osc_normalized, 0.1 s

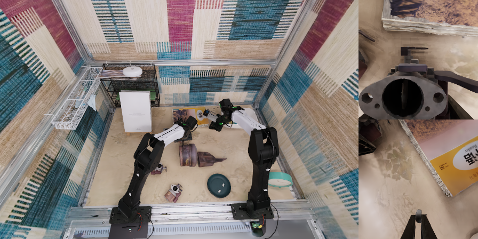R 469 -158 88, 24 43 -87, 88 -48 0, 6. L 432 34 26, 41 7 -91, 14 -99 -1, 68. Camera -111 54 895, 63 -1 -78, -3 -100 -1

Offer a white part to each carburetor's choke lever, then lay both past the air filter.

[0.000, 0.000, 0.000, 0.000, 0.000, 0.000, 1.00, 0.002, 0.000, 0.005, -0.001, 0.004, -0.002, -0.78]
